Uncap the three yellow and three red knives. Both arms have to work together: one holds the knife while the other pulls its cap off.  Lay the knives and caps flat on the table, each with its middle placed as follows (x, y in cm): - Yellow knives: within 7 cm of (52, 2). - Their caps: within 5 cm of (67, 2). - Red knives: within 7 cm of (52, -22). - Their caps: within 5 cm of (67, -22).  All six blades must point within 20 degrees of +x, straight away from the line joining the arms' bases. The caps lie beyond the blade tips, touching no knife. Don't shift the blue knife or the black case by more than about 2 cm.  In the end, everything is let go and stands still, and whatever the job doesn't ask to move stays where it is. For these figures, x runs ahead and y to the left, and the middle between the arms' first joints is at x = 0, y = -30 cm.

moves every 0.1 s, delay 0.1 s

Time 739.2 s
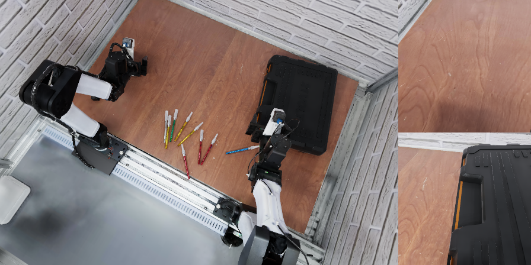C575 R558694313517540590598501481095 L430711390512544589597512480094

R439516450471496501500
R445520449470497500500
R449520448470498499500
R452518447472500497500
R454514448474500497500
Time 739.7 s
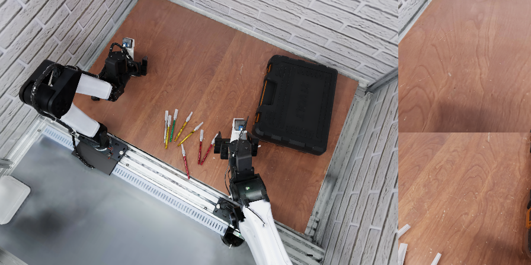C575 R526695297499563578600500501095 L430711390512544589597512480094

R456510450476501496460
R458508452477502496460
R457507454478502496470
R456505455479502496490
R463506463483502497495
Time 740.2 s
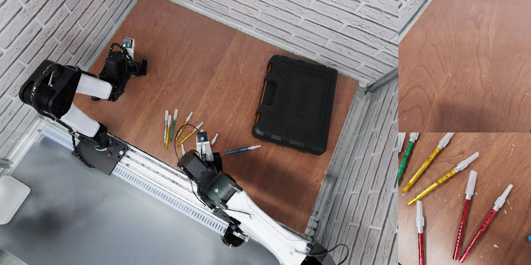C575 R500698279493584554599498515049 L430711390512544589597512480094

R470508469486503498500
R485517480490504499500
R494522487494504499500
R500524494497503500500
R502528496
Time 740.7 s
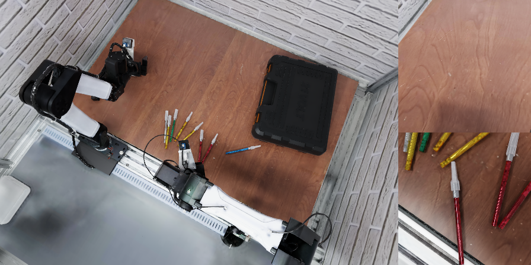C575 R489703270495591541599499516046 L430711390512544589597512480094

R501524498
R499519500
R498511501
R498507501
R500504500
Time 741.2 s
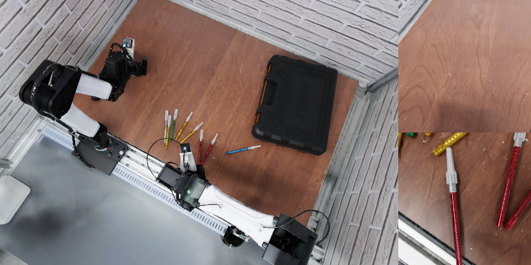C575 R490711269494591541599499515046 L430711390512544589597512480094

R502504499
R503504499
R504504498
R504504498
R504504498
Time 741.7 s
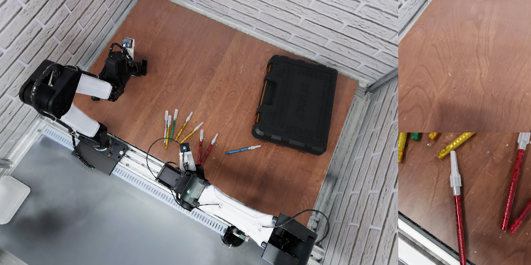C575 R489711269493591541599501515046 L430711390512544589597512480094

R504504498
R504504498
R504504498
R504503498
R504502499
R503501499
R503501499
R503501499
R503501499
R503501499
R502500499
R502500499
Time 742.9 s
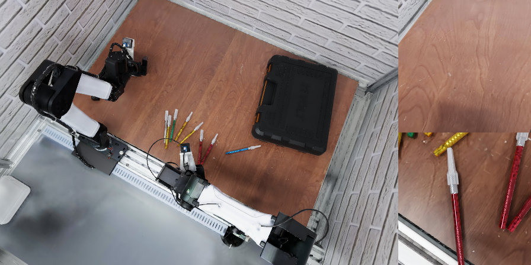C575 R489712269494591541599500514046 L430711390512544589597512480094

hold
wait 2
R500502501
R499505502500499499500
R499506503
R497506504501498500500
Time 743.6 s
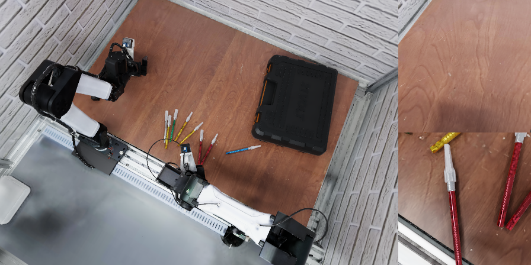C575 R490713269496592540599498515046 L430711390512544589597512480094

R496506505501497501500
R495505505501497502500
R495505506501496501500
R494506506501496502500
R494505505501496502500
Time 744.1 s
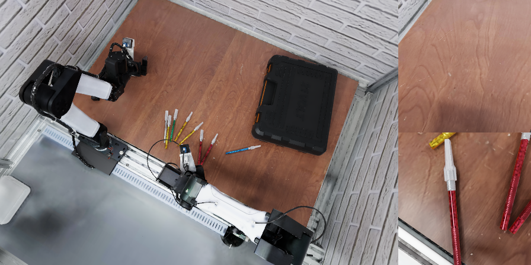C575 R490716269496592540599498517046 L430711390512544589597512480094

R494506505501496502500
R493506505501496502500
R493505505500497502500
R494506505500496502500
R493506506500496502500
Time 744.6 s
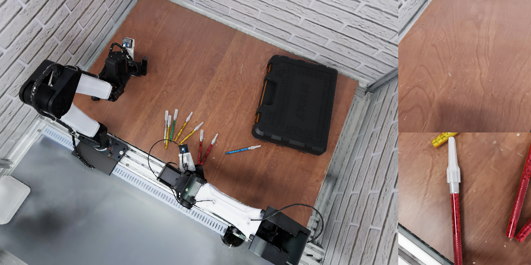C575 R489719270495592540598497519046 L430711390512544589597512480094

R494505505500496502500
R494506505500497501500
R494506505501497502500
R495506505501497502500
R496506504501497502500
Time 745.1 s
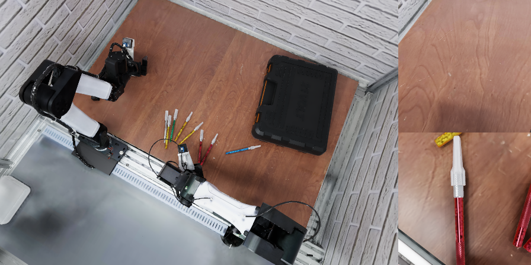C575 R488721270494592540598497521046 L430711390512544589597512480094

R495506504
R495505504
R495506503
R495507503
R496506503
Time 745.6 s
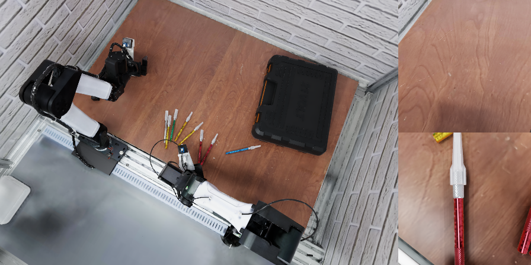C575 R488724271493591540597497523046 L430711390512544589597512480094

R496506503
R495506504
R495506504
R496507503
R496506503
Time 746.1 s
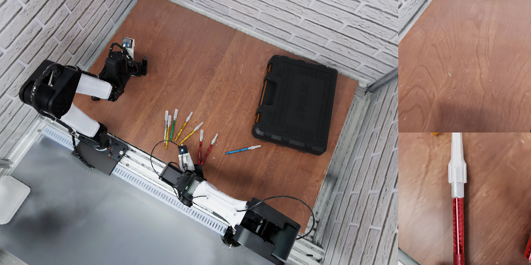C575 R488727270493591540597497523046 L430711390512544589597512480094

R496505503
R500500500500500500500
R500500500
hold
hold
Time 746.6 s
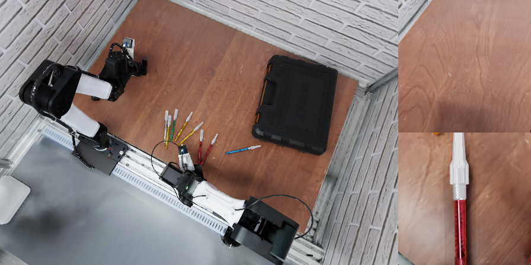C575 R488728271492591540597498523046 L430711390512544589597512480094

R502500501500500500474
R502500501500501500474
R504500501500501499483
R505501501
R504501501
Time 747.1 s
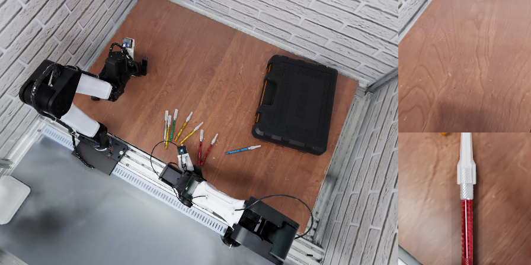C575 R487728270491591540597500523019 L430711390512544589597512480094

R504500501
R504500501
R504500501
R504500501
R504500501
R504500501
R504500501
R504500501
R504500501500500499493
R503500501500500499493
R502500500
hold
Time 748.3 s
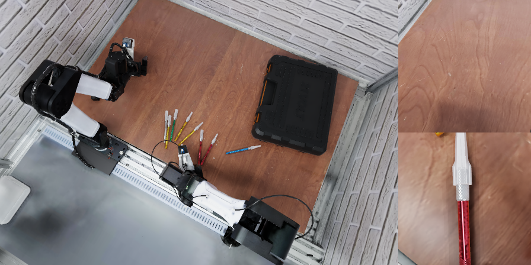C575 R487728271492591540597499522012 L430712390512544589597512480094

hold
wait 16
R500500500500500500495
R500500500500500500495
hold
hold
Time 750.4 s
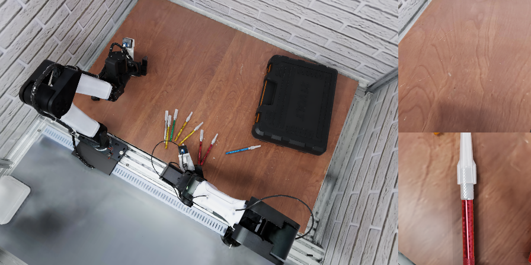C575 R488728271492591540597498523007 L430712390512544589597512480094

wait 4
L501500500
L502499500499500499500
R500498500500500500493 L512496498495503495460
R500496500500500500493 L522492496491505491460
R500481501500500500494 L538484494486509485474
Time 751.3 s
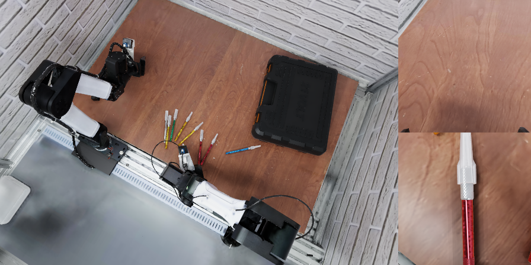C575 R488728271492591540597498523006 L430712389513547587597511480066

R498467501500500501494 L549482490481511481495
R496454509501502503494 L554486485476513478500
R494448518502503505494 L555492480472514478500
R501459537501508505494 L555496476469514478500
R507471551500510506494 L556494475469515478500
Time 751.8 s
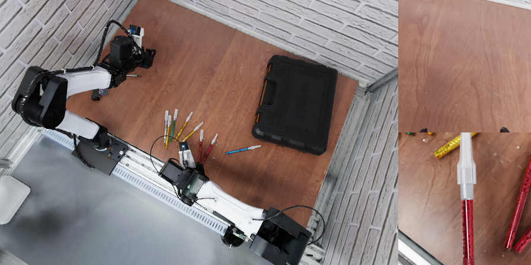C575 R489716273493591541598499520006 L449702389537556574593483466051

R508481564500512508494 L557492475469515477500
R505486570501512510494 L557494475469515477500
R499485576503511513494 L557493474469515477500
R496482581505511515494 L558489475470515477500
R495480585506512516494 L558485476471516477500
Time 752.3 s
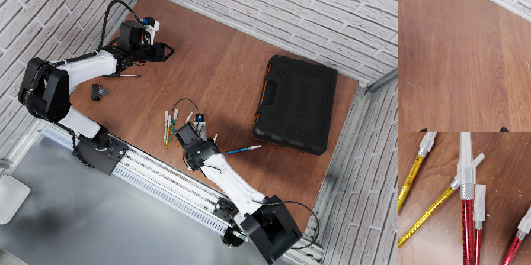C575 R498712297498592539600504496006 L470696384565561546576447463051

R495480586507512516494 L558483478471516477500
R497481586507513515494 L554486480474514479500
R498481585507513515494 L550489481477512482500
R500481586506514515494 L543497485484509487500
R502482585506515515494 L538500492490506491500
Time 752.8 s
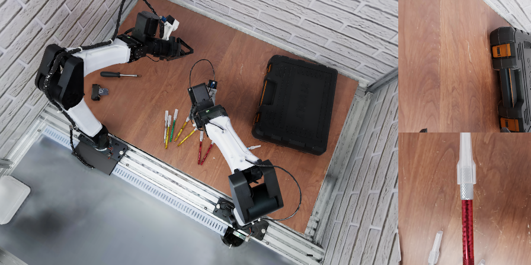C575 R502708328494590544596517477006 L490693378583553517555421473051

R504484580504516515494 L533503498496503494500
R504487574503516514494 L530504502498502495500
R503490560502514512494 L526503504500501496500
R501492549502511511494 L522502505501500497500
R499495530501508508494 L515499505502500498500
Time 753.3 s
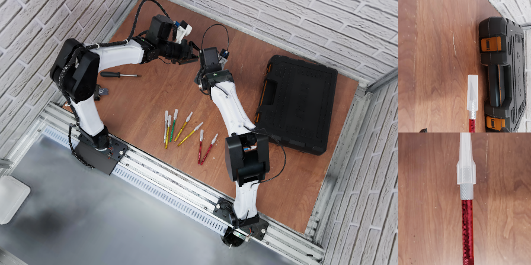C575 R506704358492587549587530460006 L500696377586550509550417477051

R497495520501505507494 L511497505502500498500
R496496512501503505494 L507497505
R496496510502502505494 L506498505
R496496510502502504494 L505499503
R496496511503501504494 L505499503
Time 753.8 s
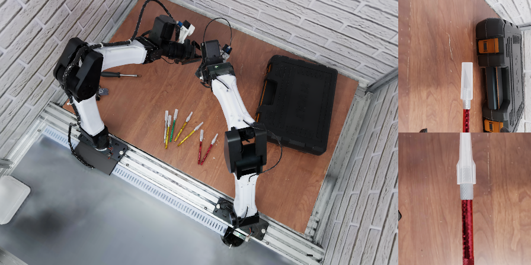C575 R507704362492587548584532456006 L502696377587549509549416477051

R496496511503501504494 L505498503
R496495512504501504494 L505499503
R496495512504501504494 L505499503
R496496512504501504494 L505499503
R496496512504501504494 L505499503
R496495512504501504494 L505499503
R496495512504501504494 L504499502
R496496512504501504494 L503498501
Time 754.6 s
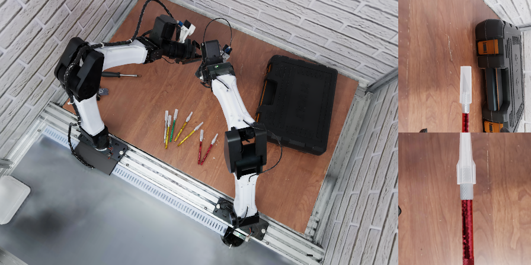C575 R507704361492587548584532456006 L503696378587548509549416476051

R496496512504501504494 L501499501
R496496512504501504494
R496496512504501504494
R496495512504501504494
R497496512503501503494
R497496510503501502494
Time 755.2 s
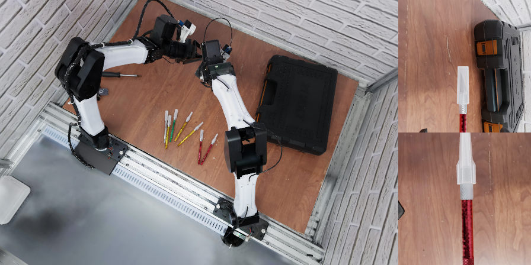C575 R507704362491587548583533455006 L504696378587548510549416476051

R497495508503501502494
R498495506
R498496506
R498495506
R498496506
R498496506
R498496506
R500498503501500501494 L503501501
R502500501499500500494 L506503501
L514508503
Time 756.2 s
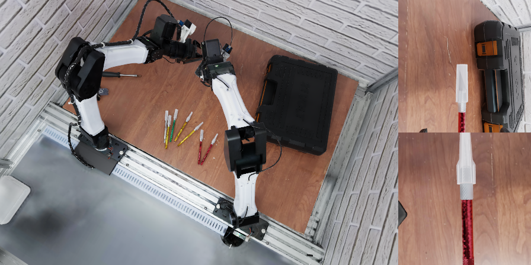C575 R506704363491587549582534455006 L504696378587548510549416476051

L522512503
L527515505
R499499502 L529516505
R499499502 L525513506
L521510506
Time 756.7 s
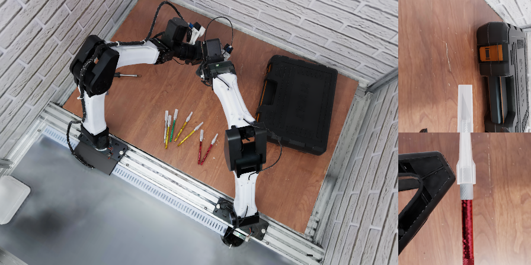C575 R507704363491587548582534454006 L513702379587548509549416476051

L513505504
L508502503
L503500501
hold
hold
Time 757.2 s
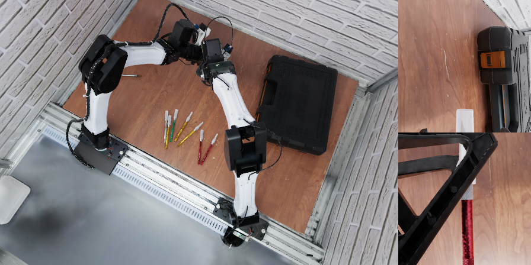C575 R507704363491587548582534454006 L518704381587548510549416476051

hold
hold
L501502500500500500460
L502502500500500500460
L502502500500500500468
L502502500500500500488
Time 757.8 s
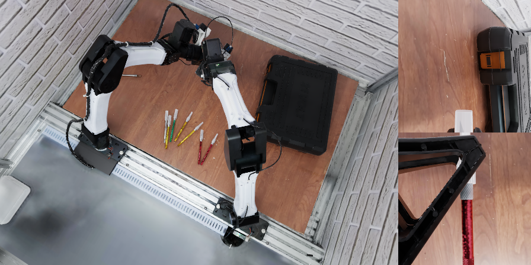C575 R507704363491587548582534454006 L518704381587548510549416476012

L501501500500500500489
L501501500500500500489
L500501500500500500489
hold
R498499498 L503501505
R498499497 L505501510
R495499492 L511502522
R492500486 L514503532
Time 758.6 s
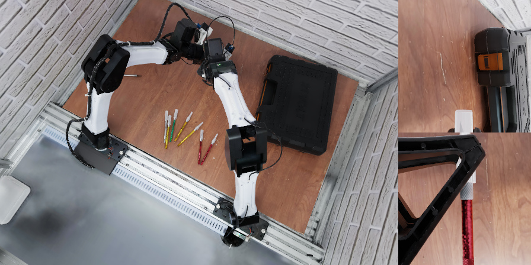C575 R509704364492587549582534453006 L520704382588547509547415475012

R486500479 L517506543
R476498471497496503494 L516506551500496502490
R468493466496493504494 L509503556501492502490
R459491461493489505494 L502501562504489502490
R452493460491486506494 L490501564510487504490
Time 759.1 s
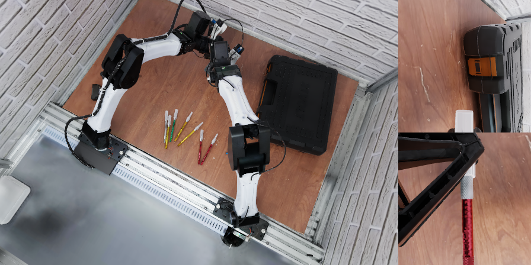C575 R518706368504582557577534446006 L532705385589546494543413475012

R447497461489484506494 L482503568516487506490
R443507471490483507494 L470505574525490510490
R468515496495491504494 L467504560527500513490
R489525519500497503494 L470507545528508517490
R495535532 L470514537528511520490
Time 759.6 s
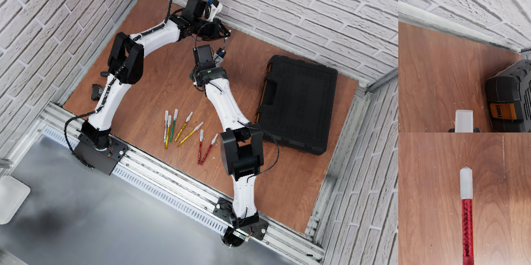C575 R501707362490586550582536455006 L528702410586549514550424459012

R494541527501500502494 L472520527522511520490
R493537522 L472523521517510519490
R495529514503499501494 L476522512509507515490
R496523513504499501494 L481520504504504511490
R498520512504500501494 L485518498499502508490
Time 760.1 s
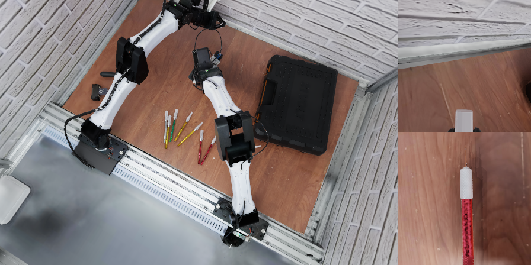C575 R499723369490587548582535454006 L523703420580556521554447435012

R499522509503500501494 L489514497499502505490
R500520506 L490510498498501504490
R500518502 L491508499498501503490
R502517498 L492502500
R502516496 L492501500
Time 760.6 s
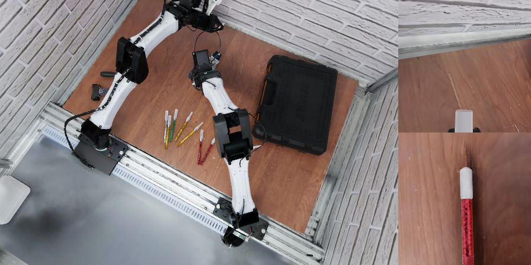C575 R498727373488584553581539456006 L522706420578560519555449434012

R503516494497500499521 L492501501
R503515493497500499521 L492502501
R503515493497500499517 L492502501
R506519489495500498500 L492501501
R506519489495500498500 L492501501
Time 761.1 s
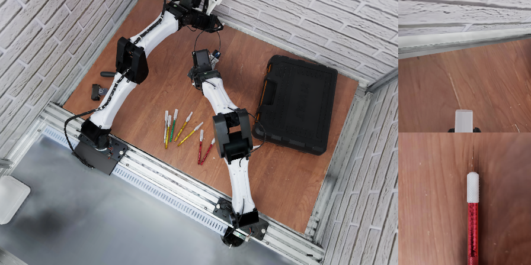C575 R497726375487582555581541458026 L522706420578560519555449434012

R506519489494500498500 L492502501
R506519489494500498500 L493503500501500503490
R506519489495500498500 L494504500504499504490
R506511489496501497500 L498508498512498508490
R505504489496501497500 L502503498520497511490
R505485489499502496500 L509489499530497512490
R505467489501504494500 L517478501538498511490
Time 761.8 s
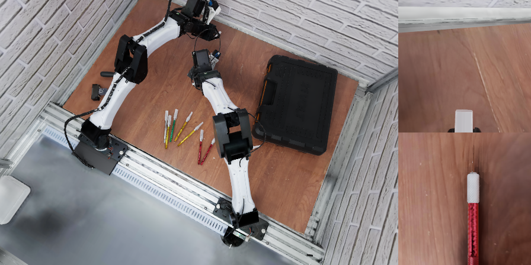C575 R497726375487582555581541458026 L520719418570568524563459434012

R506459486502505494500 L516480506537497510490
R503451487504505495500 L512487512535496510490
R496457471502506494500 L505496518526496507490
R493469454498508493500 L500505519518496504490
R491480433493510492500 L499513517511497502490
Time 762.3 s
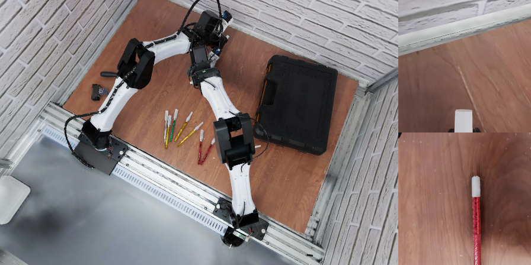C575 R498716370494582557582537455026 L528719415562563547565492424012

R491483423491512491500 L499527512506498503490
R493482419491514490500 L497532509502499503490
R496480418491515489500 L497524508502499502490
R498481417491516489500 L498509508
R501484414490517488500 L497506506
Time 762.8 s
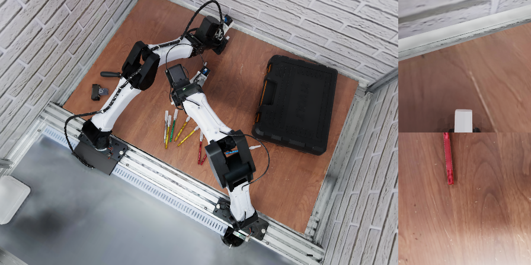C575 R489710342507588546580522445026 L529726418561560552567498425012

R503486412489517488500 L495506505501499502515
R505486411489517487500 L495507504500499502515
R508490419490516487500 L495507503500499502513
R511494428492516487500 L495506503
R517505449494513489500 L494502502
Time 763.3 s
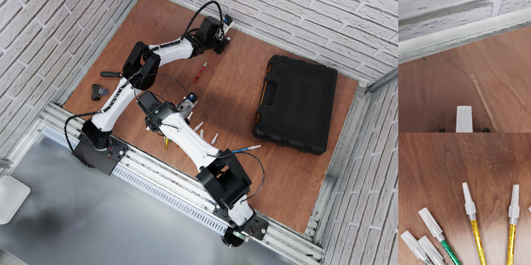C575 R480706313521592533574507434026 L529726419561559553567498426026

R520514466497510491500 L493499502
R521519482499507493500 L488480497
R517521490501505495500 L483461492
R512518496502504497500 L480445489
R510516498502503497500 L481432490
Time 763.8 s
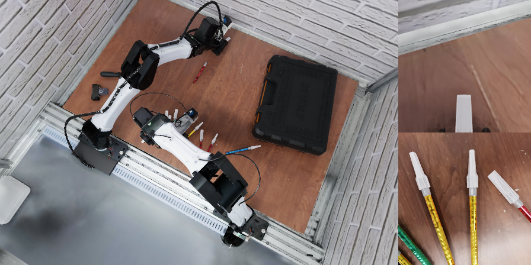C575 R482713302528592526569499428026 L527725417560561552567498426026

R509511499502502496500 L486441495
R510510498501502496500 L488462497
R512508496500502495500 L489487497
R513507495500502494500 L488502496498500504500
R513506494499501494500 L489502497498500504500
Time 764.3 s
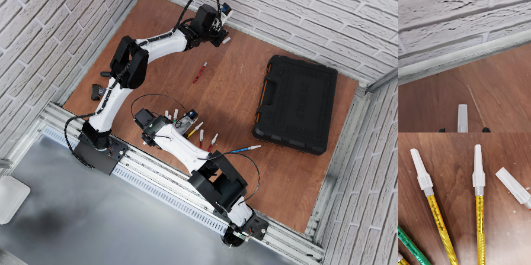C575 R481715303527592528569502427026 L526708416562557554567498426026

R513506494499501494500 L490498498499500503500
R514505494499501494500 L492495499
R514505494499501494500 L492495499
R514505494499501494500 L492495499
R514505494499501494500 L492494499
R514505494499501494500 L492495499
R514505494499501494500 L492494499
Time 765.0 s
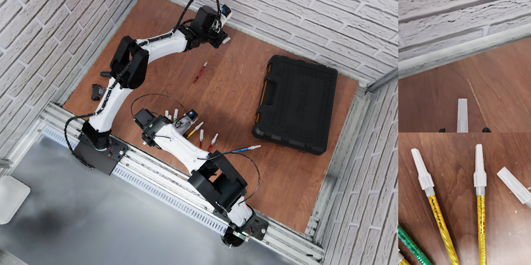C575 R481716303527592528569502427026 L525710415561559553567498426026

R512503495499501495500 L492494500
R508501496500501496500 L492495500
R505499497 L492495500
R504499497 L492494499
R505500498 L492494499
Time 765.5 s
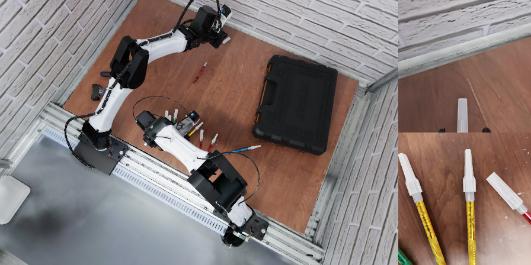C575 R484717302530591528568500427026 L525710415561559553567498426026

R504500498 L492494499
R504500497 L492494499
R504500497 L492494499
R504500497 L492494499
R504500497 L494493499
R504500497 L496490500
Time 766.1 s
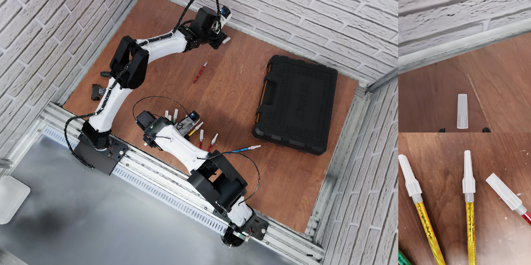C575 R484717302530591528568500427026 L524711414560560552566499425026

R504500497 L497489502
R504500498 L498493502
R503500498 L497495502
R503500498 L498495502
R502500498 L498495502
R503501498 L498495502
R503503498 L498495502
R502510498 L498495502
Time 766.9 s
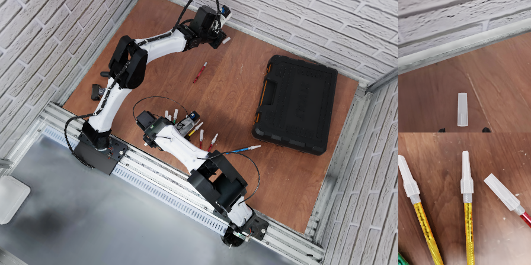C575 R484717302531591527568499427026 L524709414560560552566499425026

R501516498499499499500 L498495502
R500520499 L498495502
R499521500500498500500 L498495502
R498519501 L498495502
R497517502 L498497502
